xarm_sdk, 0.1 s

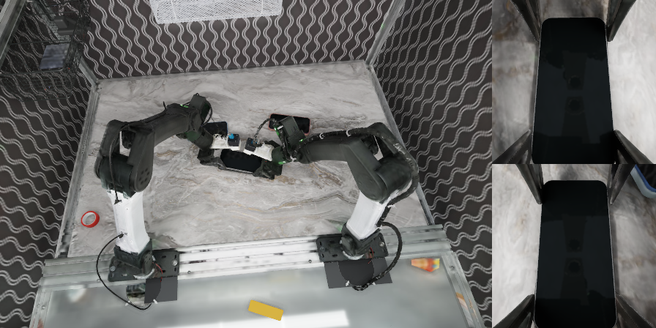R 296 -56 14, 17 65 -74, 96 -26 -1, 75. L 325 53 28, -16 -54 -83, -97 26 2, 71. Camera -127 4 848, 46 -2 -89, -8 -100 -2
right.set_servo_cartesian([296.0, -55.8, 13.9, -179.1, -42.0, 74.1])
right.set_gripper_position(683)
left.set_servo_cartesian([325.5, 52.6, 28.1, 178.7, -34.4, -104.2])
left.set_gripper_position(648)

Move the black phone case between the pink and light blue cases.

right.set_servo_cartesian([295.9, -55.7, 14.0, -178.9, -42.0, 74.0])
right.set_gripper_position(315)
left.set_servo_cartesian([325.5, 51.6, 25.0, 179.1, -35.5, -104.9])
left.set_gripper_position(553)
